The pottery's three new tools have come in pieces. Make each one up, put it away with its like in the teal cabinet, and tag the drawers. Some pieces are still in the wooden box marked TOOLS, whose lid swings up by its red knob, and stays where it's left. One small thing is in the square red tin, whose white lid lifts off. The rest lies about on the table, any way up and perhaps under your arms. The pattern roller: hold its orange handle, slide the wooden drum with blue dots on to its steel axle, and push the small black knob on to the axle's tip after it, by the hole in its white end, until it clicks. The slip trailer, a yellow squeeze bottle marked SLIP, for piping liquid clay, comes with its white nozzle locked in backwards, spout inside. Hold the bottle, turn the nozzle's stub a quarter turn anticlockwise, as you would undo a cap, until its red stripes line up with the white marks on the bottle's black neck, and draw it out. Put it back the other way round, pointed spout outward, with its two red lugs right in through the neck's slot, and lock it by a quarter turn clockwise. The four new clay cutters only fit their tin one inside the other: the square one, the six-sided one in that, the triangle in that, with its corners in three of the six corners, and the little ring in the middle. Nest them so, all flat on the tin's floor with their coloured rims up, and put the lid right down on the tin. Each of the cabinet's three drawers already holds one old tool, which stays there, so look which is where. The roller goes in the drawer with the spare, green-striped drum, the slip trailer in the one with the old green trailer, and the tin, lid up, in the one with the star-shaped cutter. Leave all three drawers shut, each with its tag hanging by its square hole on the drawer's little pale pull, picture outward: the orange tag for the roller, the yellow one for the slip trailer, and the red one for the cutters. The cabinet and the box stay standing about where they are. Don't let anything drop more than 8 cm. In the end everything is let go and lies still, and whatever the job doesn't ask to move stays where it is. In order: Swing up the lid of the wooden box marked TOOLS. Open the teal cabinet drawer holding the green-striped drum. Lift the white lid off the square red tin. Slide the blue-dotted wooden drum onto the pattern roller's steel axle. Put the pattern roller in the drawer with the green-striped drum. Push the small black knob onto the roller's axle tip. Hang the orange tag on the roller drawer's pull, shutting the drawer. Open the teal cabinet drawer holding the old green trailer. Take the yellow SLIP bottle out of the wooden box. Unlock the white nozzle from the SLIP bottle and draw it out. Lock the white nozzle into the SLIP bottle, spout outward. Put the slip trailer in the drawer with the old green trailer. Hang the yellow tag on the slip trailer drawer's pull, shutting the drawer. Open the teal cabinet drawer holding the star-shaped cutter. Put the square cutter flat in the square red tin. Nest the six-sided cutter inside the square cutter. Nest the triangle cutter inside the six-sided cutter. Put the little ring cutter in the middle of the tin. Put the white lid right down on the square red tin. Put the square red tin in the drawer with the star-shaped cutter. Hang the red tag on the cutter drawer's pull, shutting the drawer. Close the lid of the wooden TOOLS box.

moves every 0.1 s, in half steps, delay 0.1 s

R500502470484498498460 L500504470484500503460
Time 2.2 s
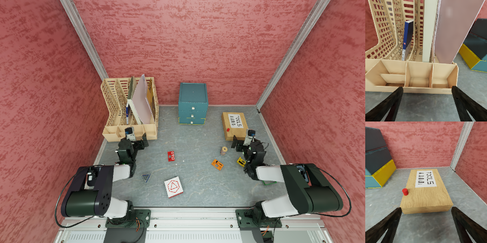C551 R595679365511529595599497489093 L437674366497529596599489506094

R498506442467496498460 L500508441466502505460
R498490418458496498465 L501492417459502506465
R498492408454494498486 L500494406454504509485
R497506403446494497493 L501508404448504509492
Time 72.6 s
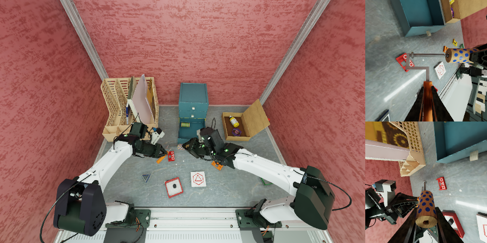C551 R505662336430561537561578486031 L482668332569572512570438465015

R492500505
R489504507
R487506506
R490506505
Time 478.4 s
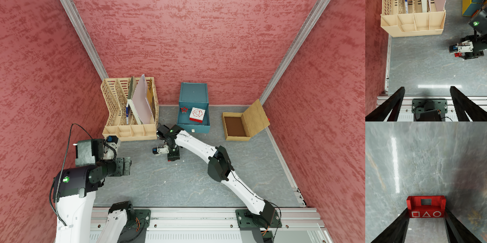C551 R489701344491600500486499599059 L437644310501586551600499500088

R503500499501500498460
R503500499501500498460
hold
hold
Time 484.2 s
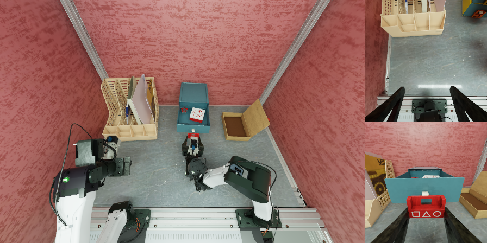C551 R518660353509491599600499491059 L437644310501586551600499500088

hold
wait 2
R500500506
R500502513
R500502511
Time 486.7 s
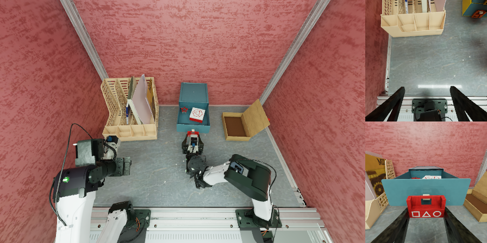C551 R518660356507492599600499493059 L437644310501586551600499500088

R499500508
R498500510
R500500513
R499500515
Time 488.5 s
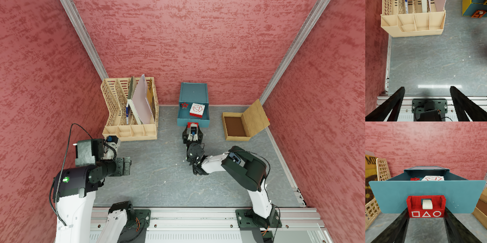C551 R519661373507492599600499493059 L437644310501586551600499500088

R494506570497494497490
R496506575497496497490
R497508578
R497508571
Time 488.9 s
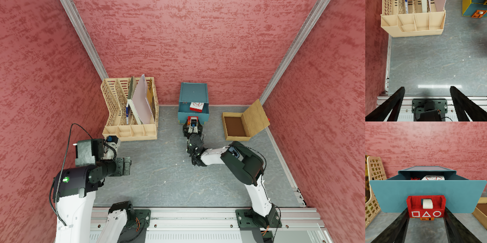C551 R520662385506493600600498493059 L437644310501586551600499500088

R500506564499496497490
R500502553498498499490
R500500547
R501498539500500500490
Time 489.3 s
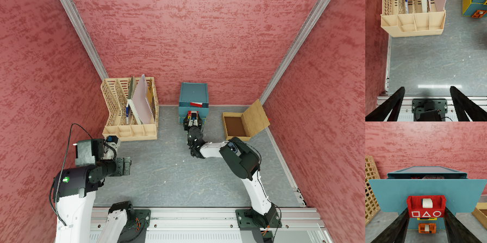C551 R520662396507493600600498493059 L437644310501586551600499500088

R501498532
R501500526
R502500524502500501490
R501500515
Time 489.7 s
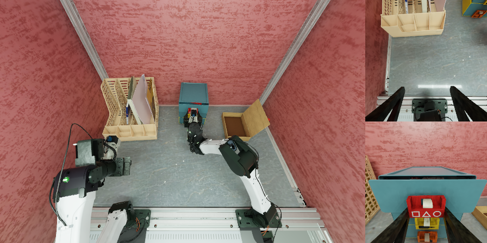C551 R521662401507493600600498493059 L437644310501586551600499500088

R501500515
R501500515
R501498520
R501498520
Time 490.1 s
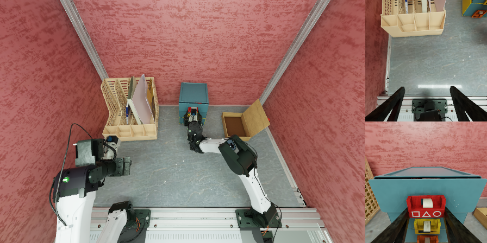C551 R521662403507492599600499493059 L437644310501586551600499500088

R502498513
R502500507
R501498504
hold
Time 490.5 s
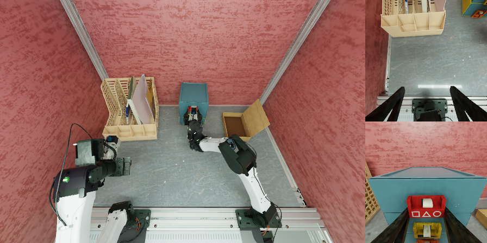C551 R521662405506492600600499493059 L437644310501586551600499500088

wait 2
R501500503502502501518
R502500501502502501518
R502498501502502501516
hold
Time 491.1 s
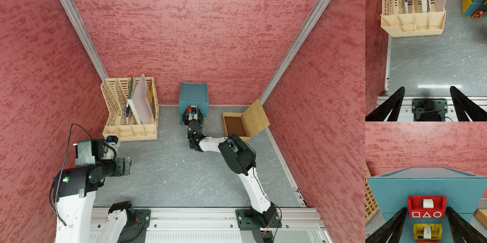C551 R521662406507492599600499493075 L437644310501586551600499500088

R501496498
R503496499
R503492480
R502488465
R502488454501502503500
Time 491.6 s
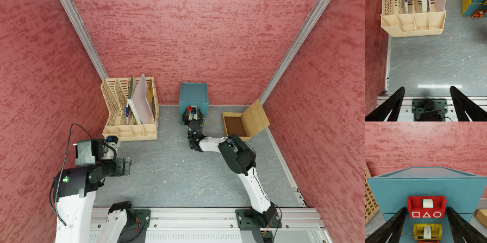C551 R521663405507492599600499493075 L437644310501586551600499500088

R504478461
R497454461507502505500
R497444463508500507500
R501448462509500505500
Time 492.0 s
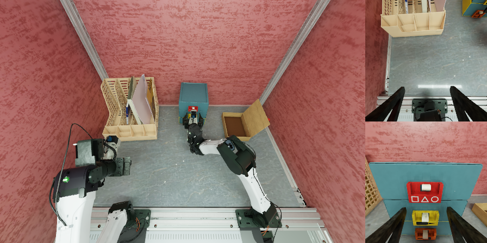C551 R521667401507495600600497493075 L437644310501586551600499500088

R500454464507500505500
R500460466505500504500
R499462468
R499460468
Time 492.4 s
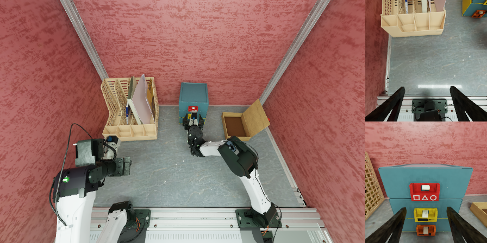C551 R521665398507494600600498493075 L437644310501586551600499500088

R500460472
R502462477
R502464482
R502466484
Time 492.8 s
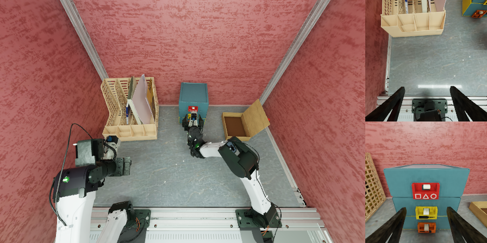C551 R521664396507494600600498493075 L437644310501586551600499500088

R502466484
R502466484
R500468487
R501478492
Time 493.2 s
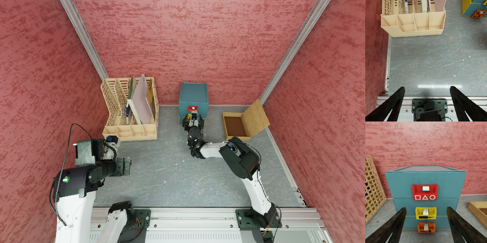C551 R521663395507493600600499493075 L437644310501586551600499500088

R501494496
R502508501
R500510500
R499508502
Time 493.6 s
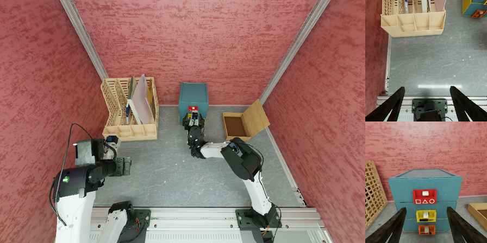C551 R521659394507491599600500493075 L437644310501586551600499500088

R499508502
R499508502
R499508502
R499506502
R499506502
R499506502
R527510495488498487460
R555514490479496475460
R578506484474498471460
R589482490477498477463
